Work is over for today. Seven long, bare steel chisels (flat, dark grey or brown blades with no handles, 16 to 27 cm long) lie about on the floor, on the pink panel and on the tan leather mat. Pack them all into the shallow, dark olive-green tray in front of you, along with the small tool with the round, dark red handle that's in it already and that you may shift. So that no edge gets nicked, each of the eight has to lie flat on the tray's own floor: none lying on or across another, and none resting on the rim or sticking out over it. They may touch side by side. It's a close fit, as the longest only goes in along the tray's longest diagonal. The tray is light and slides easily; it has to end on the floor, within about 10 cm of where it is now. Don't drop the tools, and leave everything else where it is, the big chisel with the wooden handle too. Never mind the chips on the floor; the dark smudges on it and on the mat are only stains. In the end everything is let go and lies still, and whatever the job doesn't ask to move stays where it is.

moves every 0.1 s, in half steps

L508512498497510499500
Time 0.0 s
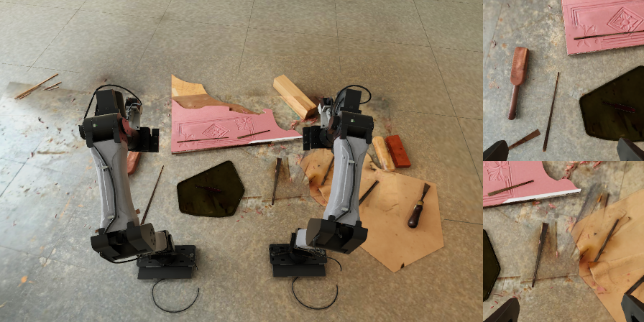C560 R565667367499589546600500502092 L426666364498588547600501502092

L517524499496520500500
L544562495487548501460
L568588495483574501460
L594608494479598503478
L604610496480610505500
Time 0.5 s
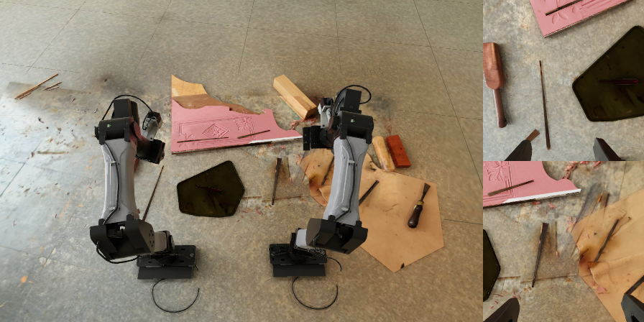C560 R565667367499589546600500502092 L435682362509594533595501469053

L607616499482616508500
L606624500483618510500
L603626499484618514500
L600626498488618517500
L598624497491616519500
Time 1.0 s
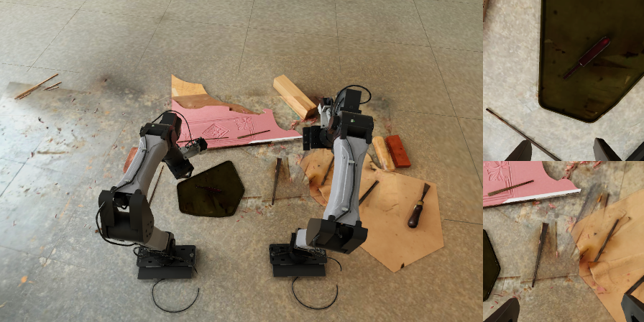C560 R565667367499589546600500502092 L456708361516598507549498413053

L592628495494614525500
L584622496499610527500
L576620498502604528500
L553590500504582522500
L533566500503560516500
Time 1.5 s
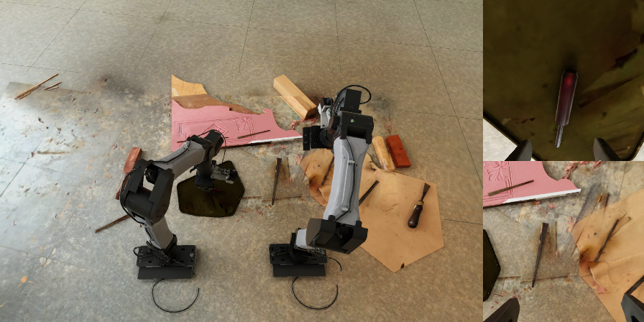C560 R565667367499589546600500502092 L473730360503600499487499401053

L512534501502536510500
L498518496501520506500
L495512489496512506500
L492510484494508507500
L492508482492506506500
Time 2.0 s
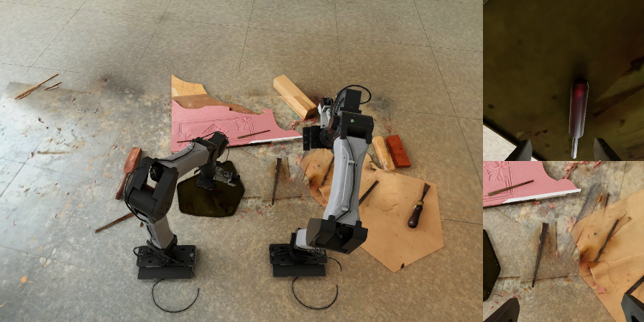C560 R565667367499589546600500502092 L475732362502600503478503403053

L493508479492506506500
L493508481492506506500
L493508481492504506500
L492506484494502505500
L492502488495500503500
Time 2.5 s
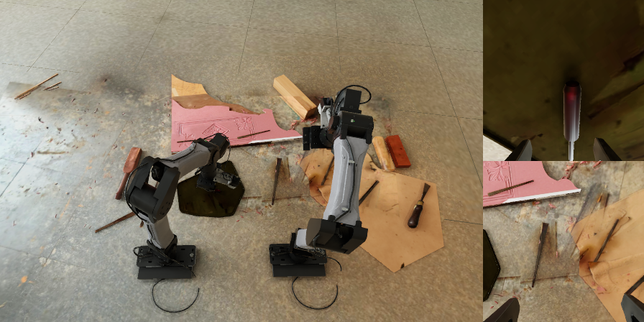C560 R565667367499589546600500502092 L474733360500600501475501403053

L494500492
L498498496
hold
hold
hold
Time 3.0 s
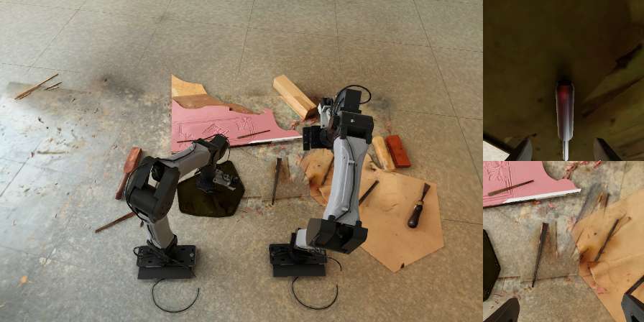C560 R565667367499589546600500502092 L474733359499600499475499403053

hold
L503510505504500498500
L506522508505500497500
L506534508507500497500
L510540513509500496500
L512536516509500496500
L513530518509500496500
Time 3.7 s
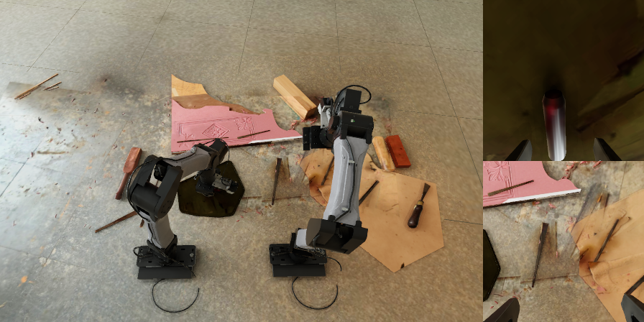C560 R565667367499589546600500502092 L473739358499600498475498403053

L515524517509500496500
L513522514507500497500
L509522509504500498500
L507522506
L507516506
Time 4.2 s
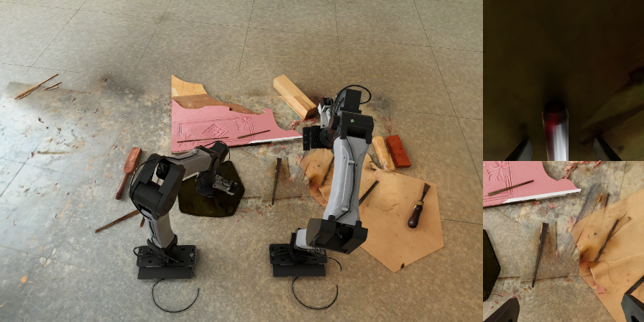C560 R565667367499589546600500502092 L473742358499600498474498403053

L507516506
L507516506
L507516506
L507516506
L507516506
L507516506
L505516506
L507516506
L507516506
L507516506
L505516506
L505516506
R510510498498504501500 L507512506502500499460
R520520495496508500500 L507508506502500499460
R550550488489518501460 L504508500500500500466
R574572484485526500460 L505508502502500499484
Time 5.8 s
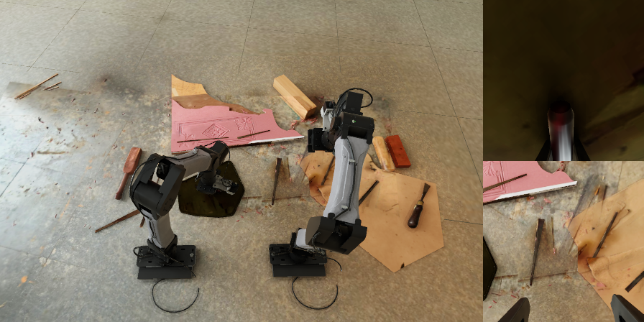C560 R569673366501591541600501496064 L473742358499600499474499403016

R596592480482534499469 L505500502501500497485
R604596481482534499489 L505494502501500497485
R609600483482534499495 L507478501502496499490
R614604485480534500500 L509462500502494499490
R616610484481536502500 L523450492502474499490
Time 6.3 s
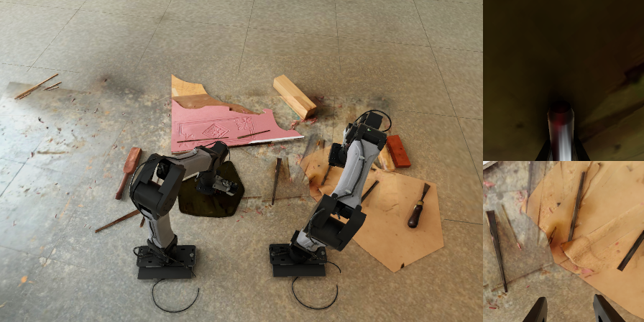C560 R589693360506596526595502469043 L473741357497600497475496403016

R615610482479536503500 L539438489505454497490
R615610482480536505500 L557442485509428496490
R614610480480536505500 L564450477509408496490
R615612478481538507500 L569464473509394496490
R614612474480540509500 L572474474509386496490
